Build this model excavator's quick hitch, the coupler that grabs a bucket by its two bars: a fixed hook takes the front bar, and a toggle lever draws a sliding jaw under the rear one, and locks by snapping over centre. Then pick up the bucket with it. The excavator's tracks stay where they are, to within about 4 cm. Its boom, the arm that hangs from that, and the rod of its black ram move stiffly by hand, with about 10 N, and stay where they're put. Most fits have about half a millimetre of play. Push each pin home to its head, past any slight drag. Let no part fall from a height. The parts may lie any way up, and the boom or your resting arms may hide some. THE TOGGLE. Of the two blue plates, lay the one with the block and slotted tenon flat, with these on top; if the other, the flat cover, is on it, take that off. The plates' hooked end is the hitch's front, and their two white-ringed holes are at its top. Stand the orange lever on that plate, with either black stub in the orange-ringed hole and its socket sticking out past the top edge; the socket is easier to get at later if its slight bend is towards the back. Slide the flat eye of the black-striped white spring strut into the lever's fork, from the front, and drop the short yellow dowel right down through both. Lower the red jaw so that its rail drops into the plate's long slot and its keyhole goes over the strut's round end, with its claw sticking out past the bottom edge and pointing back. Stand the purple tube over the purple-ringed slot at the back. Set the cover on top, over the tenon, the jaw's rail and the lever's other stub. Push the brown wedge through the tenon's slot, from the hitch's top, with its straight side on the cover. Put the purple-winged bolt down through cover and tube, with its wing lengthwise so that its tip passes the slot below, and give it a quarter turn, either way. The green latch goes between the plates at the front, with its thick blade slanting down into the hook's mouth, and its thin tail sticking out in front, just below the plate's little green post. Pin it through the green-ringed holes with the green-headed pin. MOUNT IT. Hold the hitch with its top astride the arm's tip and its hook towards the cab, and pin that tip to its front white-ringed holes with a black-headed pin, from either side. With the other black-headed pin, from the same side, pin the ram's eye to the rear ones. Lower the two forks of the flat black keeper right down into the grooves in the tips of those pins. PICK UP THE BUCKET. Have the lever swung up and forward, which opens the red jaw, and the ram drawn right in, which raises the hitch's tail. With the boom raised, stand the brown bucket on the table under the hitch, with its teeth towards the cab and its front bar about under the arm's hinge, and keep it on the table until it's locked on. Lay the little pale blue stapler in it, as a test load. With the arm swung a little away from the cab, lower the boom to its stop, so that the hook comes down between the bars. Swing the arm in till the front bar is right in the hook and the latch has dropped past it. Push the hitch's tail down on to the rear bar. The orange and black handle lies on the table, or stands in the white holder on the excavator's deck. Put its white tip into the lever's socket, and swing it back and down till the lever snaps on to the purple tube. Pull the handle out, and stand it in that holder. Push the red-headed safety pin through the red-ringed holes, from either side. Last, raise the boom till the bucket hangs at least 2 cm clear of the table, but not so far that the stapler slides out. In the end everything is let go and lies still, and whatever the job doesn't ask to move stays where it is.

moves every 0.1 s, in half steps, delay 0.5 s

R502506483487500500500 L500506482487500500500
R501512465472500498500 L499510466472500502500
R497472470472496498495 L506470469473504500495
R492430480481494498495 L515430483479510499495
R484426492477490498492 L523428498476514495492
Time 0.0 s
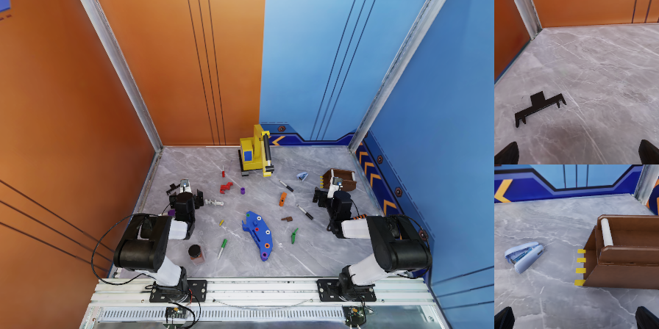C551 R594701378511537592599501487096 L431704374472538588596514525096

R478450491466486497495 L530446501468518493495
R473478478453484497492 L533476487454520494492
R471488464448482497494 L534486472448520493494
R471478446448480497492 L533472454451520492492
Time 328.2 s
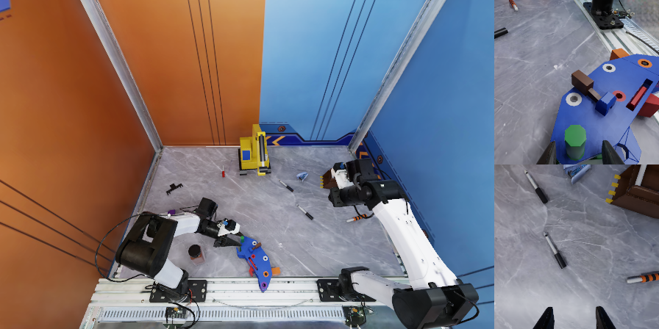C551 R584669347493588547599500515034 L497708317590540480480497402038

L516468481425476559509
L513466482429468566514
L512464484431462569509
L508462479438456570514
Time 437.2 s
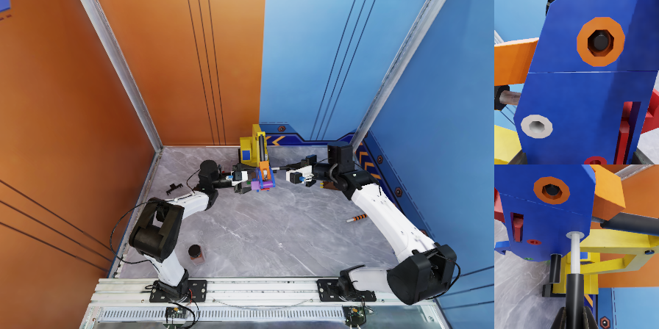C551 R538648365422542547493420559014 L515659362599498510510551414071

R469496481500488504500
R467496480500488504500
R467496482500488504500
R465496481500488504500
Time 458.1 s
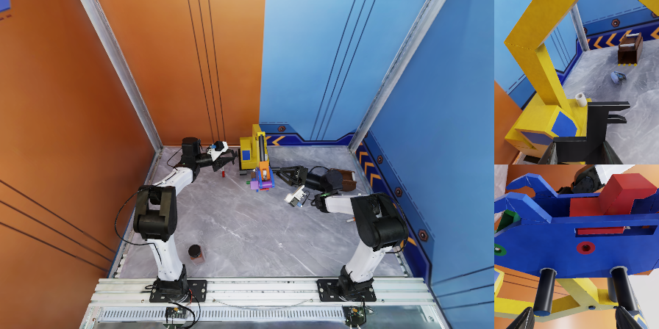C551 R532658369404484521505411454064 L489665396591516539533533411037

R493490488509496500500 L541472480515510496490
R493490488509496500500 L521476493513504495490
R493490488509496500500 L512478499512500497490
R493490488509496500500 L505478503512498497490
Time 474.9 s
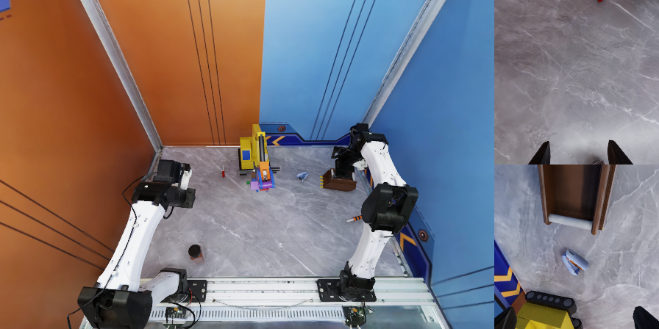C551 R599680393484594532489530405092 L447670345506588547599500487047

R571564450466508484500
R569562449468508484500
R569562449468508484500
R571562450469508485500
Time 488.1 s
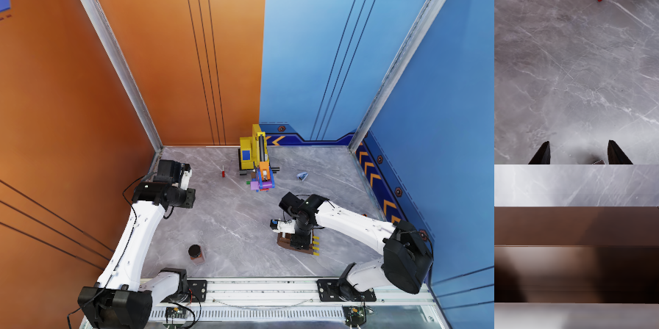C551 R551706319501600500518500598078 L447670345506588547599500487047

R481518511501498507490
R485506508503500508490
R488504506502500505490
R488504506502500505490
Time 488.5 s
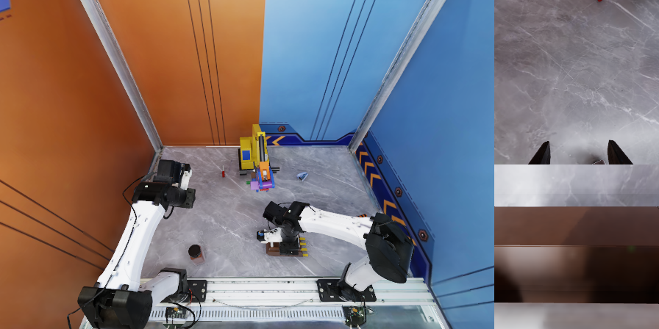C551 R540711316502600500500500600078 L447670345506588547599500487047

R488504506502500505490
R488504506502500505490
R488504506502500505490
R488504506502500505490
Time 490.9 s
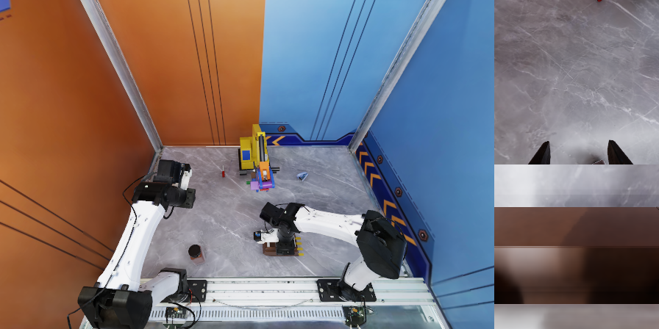C551 R536714318499600502498498600086 L447670345507588547599500487047

R564408491 L589524527521548488505
R566410505502508501500 L590522521521550488507
R571416519505518503500 L590520516522550486505
R584426543514540507500 L591520510522550486507
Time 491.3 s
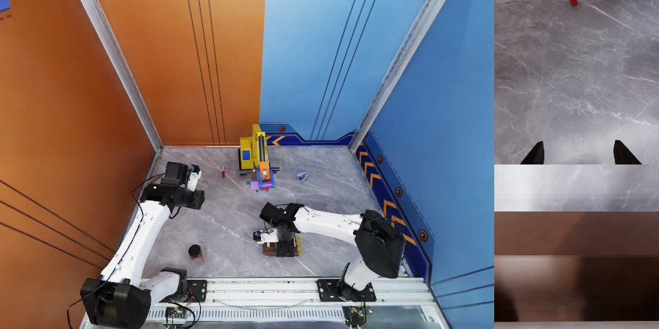C551 R538714318500600501498499600095 L455676348517587547596496473058

R594434563522556510500 L591520504522550486505
R609442574528574511500 L590518497525550485507
R619450575531584510500 L589516494525548485505
R617462572530590508492 L586514488524548483507
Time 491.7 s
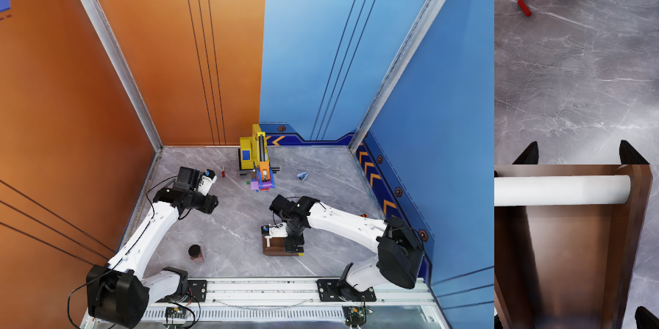C551 R545704320497600503502497600095 L468683349532583545588492452067

R606466575532594507492 L586512483524550483505
R581470585535598506489 L583512475524550483507
R565474596537600507493 L582512468525550481505
R545480606536600508490 L578510462525550481507
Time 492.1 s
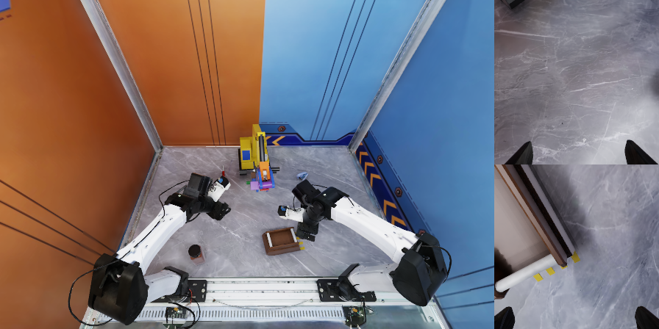C551 R557696330493599514527489596095 L478688348545580541576491436074

R532484618537600511493 L575508460526550479505
R523478627544600515490 L573506455526550479507
R521470632552602516493 L568506451524550478505
R522472626556600518490 L564504444525550476500
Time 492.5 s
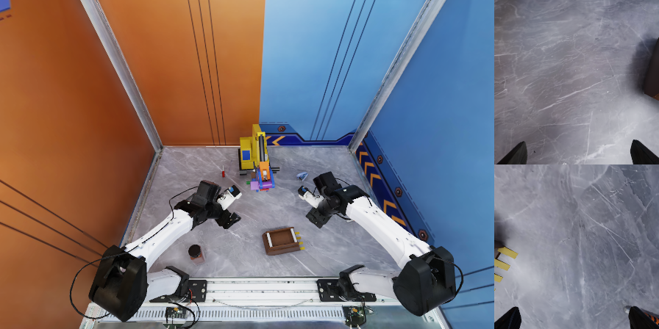C551 R574692344501595532572477566083 L491695342559574533557490418084

R522476620556600518493 L560502440525550476500
R516480610553594519493 L553504437522546477500
R512484605549590517500 L546504436519544478500
R501488600544584515500 L534502448515534483500
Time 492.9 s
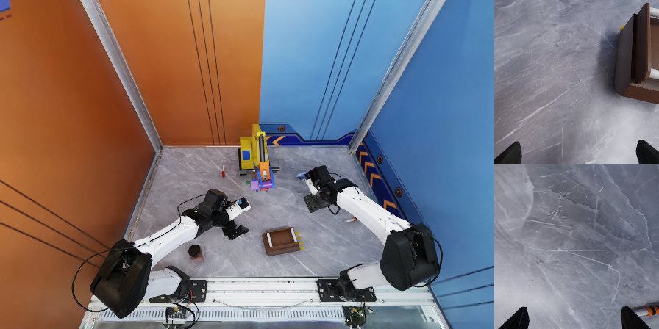C551 R577696359514591539594475524071 L500700334570568523537492407093

R492494596541578511500 L524500460511526487500
R479502590539572507500 L517492479510518489500
R474508583537568507500 L513490491509512491500
R472514573531560504500 L510490494508510493500
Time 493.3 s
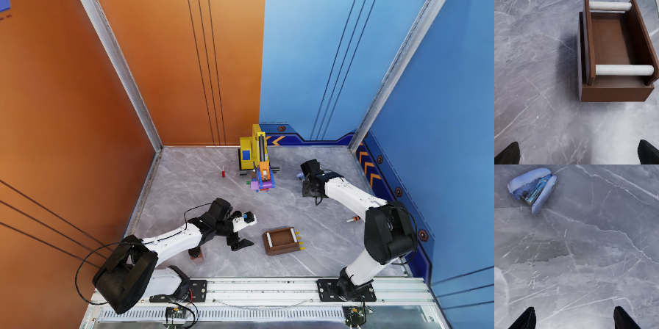C551 R579700375528584546595481477061 L507705324578561510516496401094

R472518562529552500500 L510490494505510494500
R483508541520538496500 L508492493505508494500
R492500525514526494500 L508492493505508494500
R505482509510516494500 L507494495504506495500
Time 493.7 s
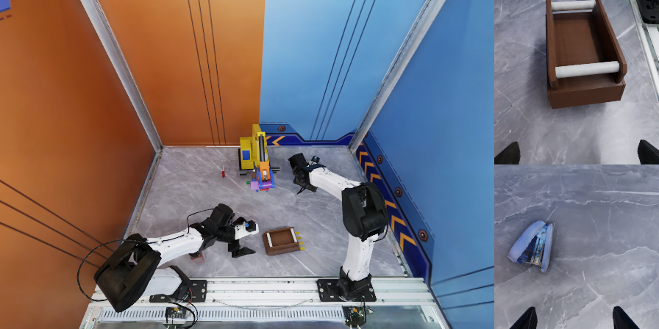C551 R576705389538580547584492446060 L509707319581558504507497400094

R511470505508512493500 L506494496504506497500
R513468502506508492500 L504496497
R513468502504506491500
R513470502504506491500
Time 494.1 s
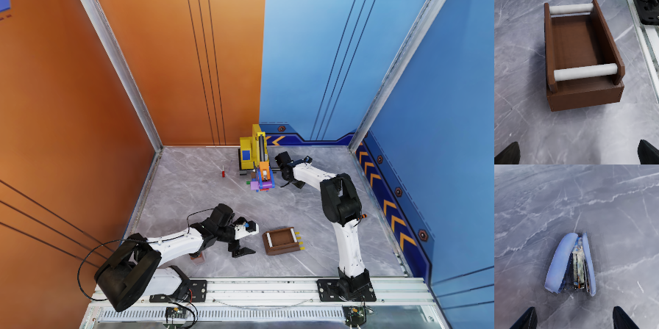C551 R568714402546576546568503427060 L510706318582557503505499400094

R513470502504506491500
R511474501503504493500
R507482499501502494500
R504490497
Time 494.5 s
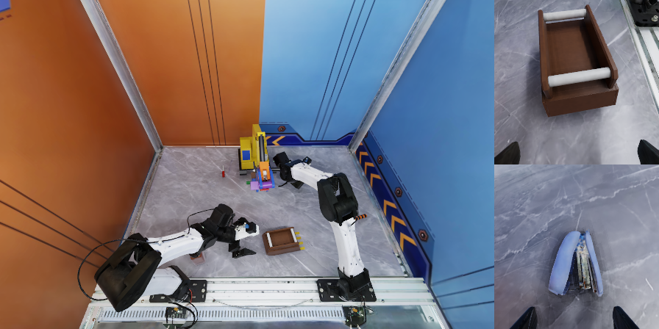C551 R567715402547576546565505425060 L510705318583556502502500400094

R500490500
R497494501
R497496501
hold
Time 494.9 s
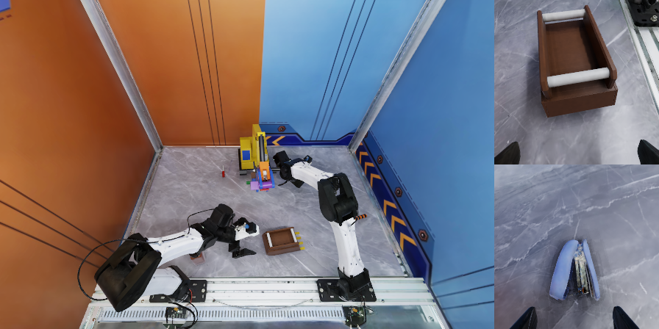C551 R568712403550574546564504423060 L510705317583556502501501400094

hold
hold
hold
R498502508504498502500 L507494517501484498500
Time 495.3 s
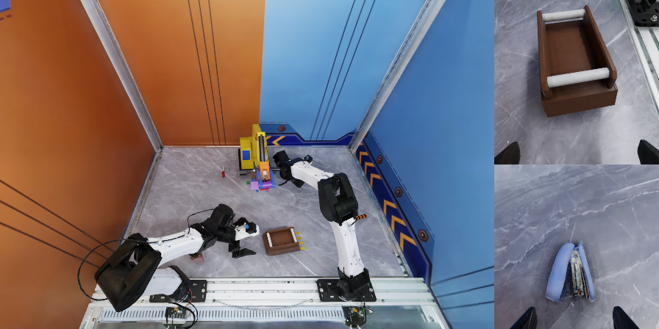C551 R569711402552573545564503423060 L510705317583556502501501400094

R499506515 L514490531502468496500
R507516523 L520496518500462496500
R514528527 L521504501500462496500
R517536526 L515508492500470496500
R525544523 L510504498503478495500
R525544521 L516496521506480492500
R523542518 L524496529508482488500
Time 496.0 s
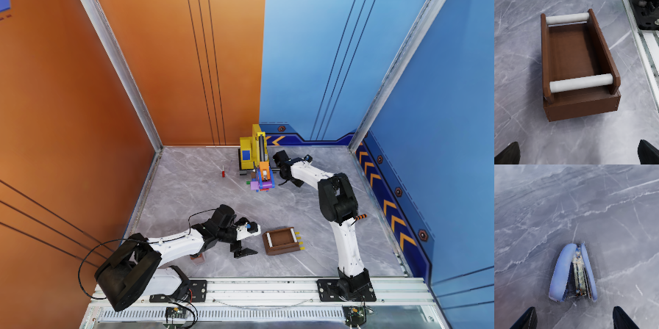C551 R569711403551573546564504423060 L512705318583556505506501400094

R518542513 L534514525505486494500
R517542510495498502500 L542526524503488495500
R515538505495498502500 L544522523504490495500
R513536502493498501500 L546508529506490492500
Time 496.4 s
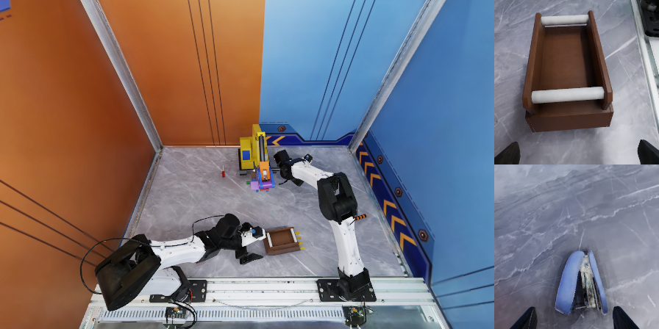C551 R570713406551572548564505423060 L516706315582556511514500401094

R509534500492498503500 L540496528509490491500
R505534498492498503500 L533496525506492492500
R505534498492498503500 L519494520505492494500
R505534498492498503500 L511490519504492495500
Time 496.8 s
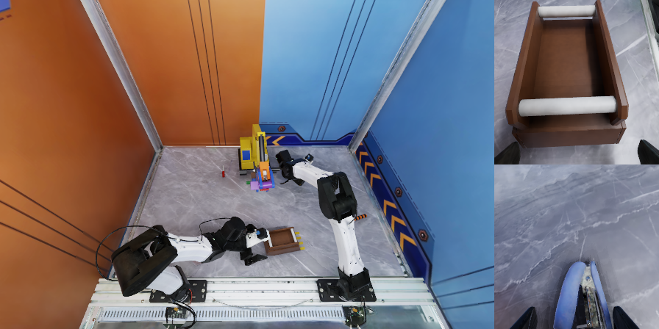C551 R572714408551571548564506423060 L520713315581557512516499401094

R505528498495498502500 L507486519505492494500
R503518499 L507486517505492494500
R501508498 L506488516504492495500
R499506497 L504488515504492495500
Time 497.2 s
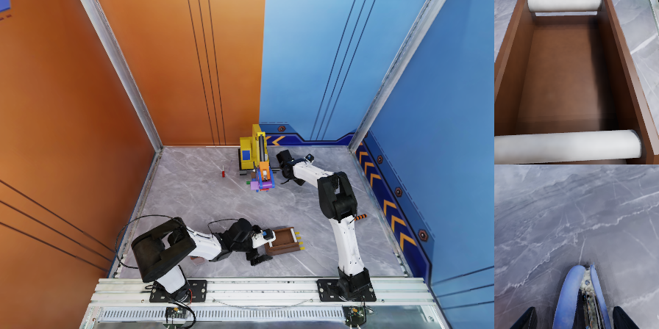C551 R573715409551571548564506423060 L526716316581557512516499401094

R500506496 L503490512504494495500
R502502496 L503492508502496496500
L502496505
hold
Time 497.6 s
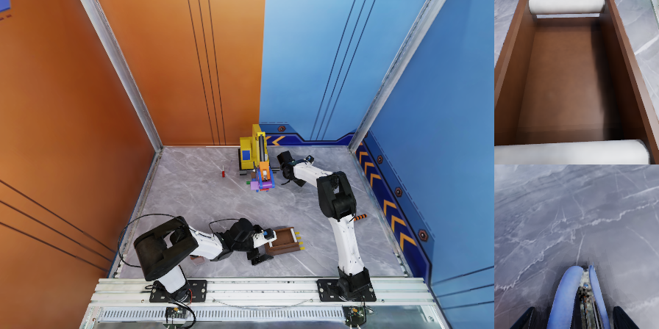C551 R573718409550573547564505424060 L526716317581557513516499401094

hold
hold
hold
R500498500500500500460 L498502499500500500460
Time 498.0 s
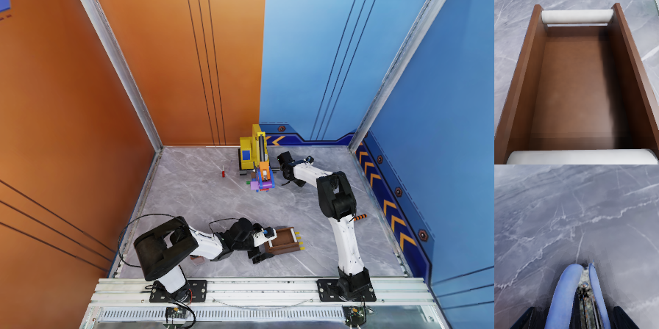C551 R573719408550573547565504424060 L527715318582555516519501402094

R500498500500500500460 L498502499500500500460
R500498500500500500460 L498502499500500500460
R500498500500500500467 L498502499500500500460
R500498500500500500467 L498502499500500500460
R500498500500500500467
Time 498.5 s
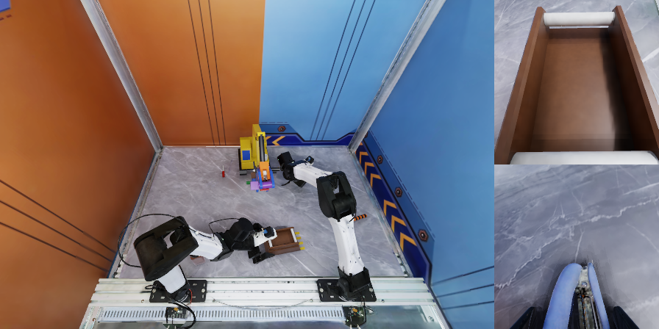C551 R573719408550573547565504424051 L527715318582555516519500402086

R501488494496500498490
R504480487492500498490
R502464481479486497490
R498448477469472496490
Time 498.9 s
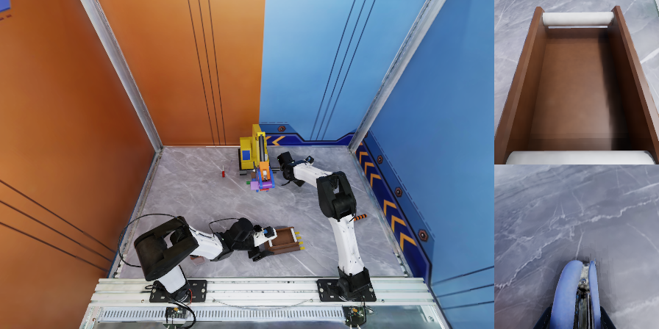C551 R573719408550573547565504424034 L527715318582555516519500402078

R503444461455454496490
R510438452446442496490
R514436443445432500490
R516442430442428501490
R512452419442422505490
R506458414443420508490
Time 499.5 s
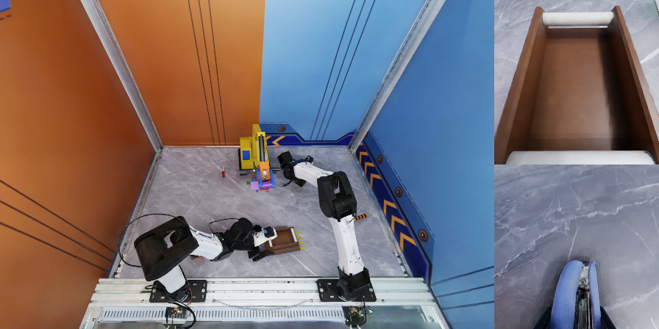C551 R574719405549577542570494429034 L527715318582555516519500402078

R500458411446418512490
R497454410450416516490
R492450405455416520490
R492448401457416524490
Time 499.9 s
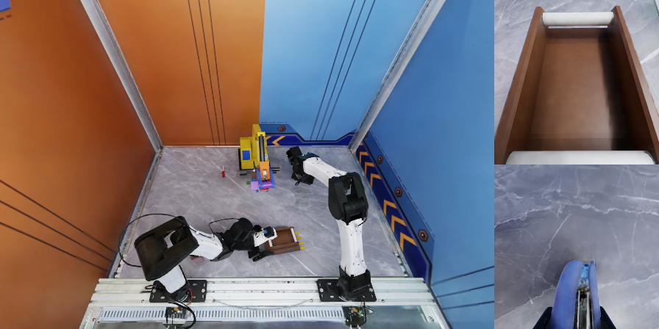C551 R577712398538587532587478456034 L527715318582555516519500402078

R487450403465414527490
R483452405469414532490
R478466407474412536490
R472476411479410539490
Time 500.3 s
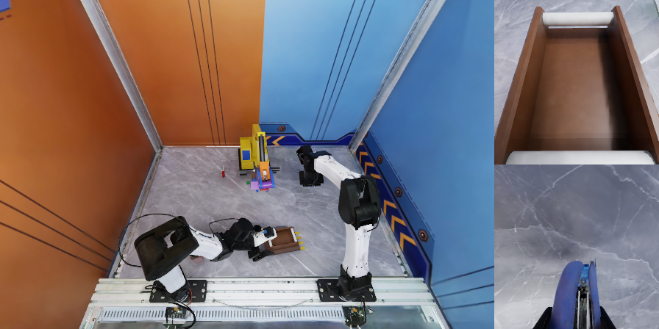C551 R579708386524595519597476498034 L527715318582554516519500402078

R468494409485408544490
R464504409490408548490
R461512410496410554490
R457516415504412557490
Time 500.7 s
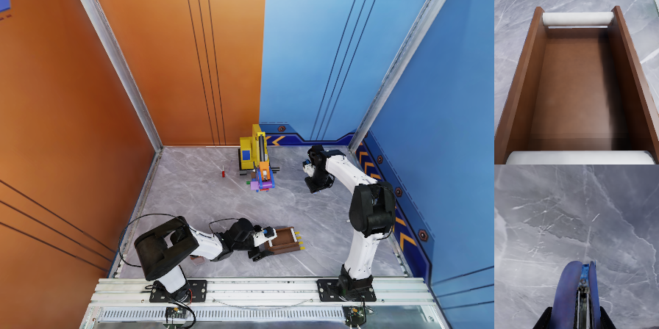C551 R580702374507599509592490538034 L527715318582554516519500402078

R452514415511414561490
R450510418518416564490
R447502421525420568490
R446498423531424570490
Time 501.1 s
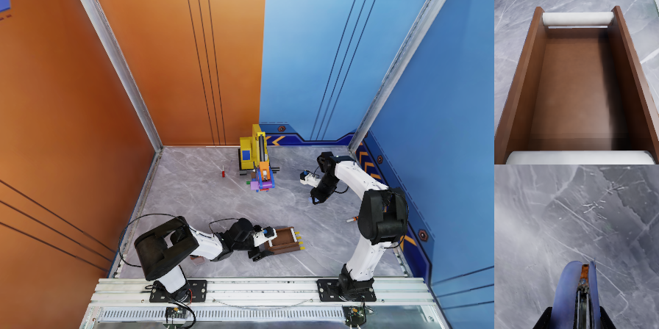C551 R579704360488599497569510572034 L527715318582554516519500402078

R444494422537428571490
R443490424542434574490
R452498437538450560490
R462506451532466549490
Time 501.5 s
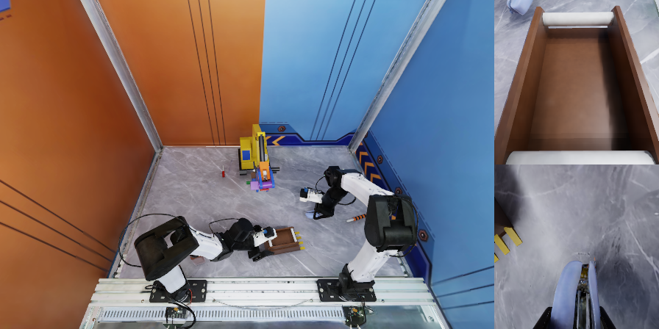C551 R576710346467594488532523592034 L527715318582554516519500402078

R469510467518482535490
R475510474507492528490
R479498488501496521490
R480492490498500517490
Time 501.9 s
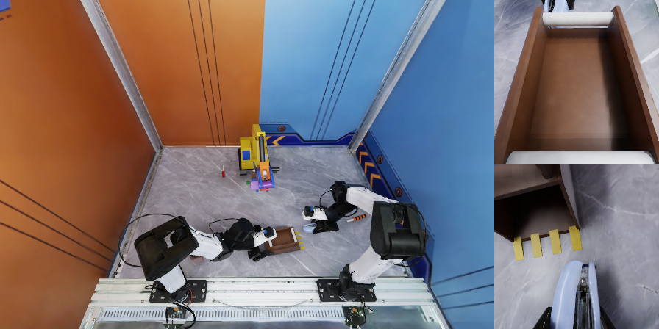C551 R571714333446583485494514599034 L527715318582554516519500402078

R482490491495502515490
R483488490493502514490
R484488488491502514490
R485488486489502513490
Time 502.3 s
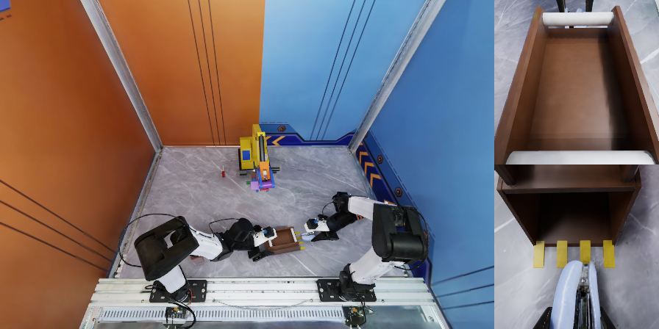C551 R569718327438578486481503598034 L527715318582554516519500402078

R486490487490504511490
R489490486491502509490
R493492488493502505490
R495496491495502502490
